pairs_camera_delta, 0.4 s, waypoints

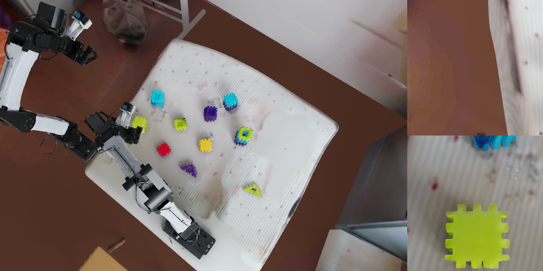R -286 -38 1190, 20 -30 93, 94 34 -9, 81. L -419 -305 1064, 29 -10 95, 80 57 -19, 94. Camera 1234, 0 -31 -95

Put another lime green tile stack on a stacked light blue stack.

R: position x=+9 y=-19 z=+49 rotation rx=+1.4 ry=+3.0 rz=+0.5 grip=+1 | L: position x=+0 y=+0 z=+0 rotation rx=+0.0 ry=+0.0 rz=+0.0 grip=+1
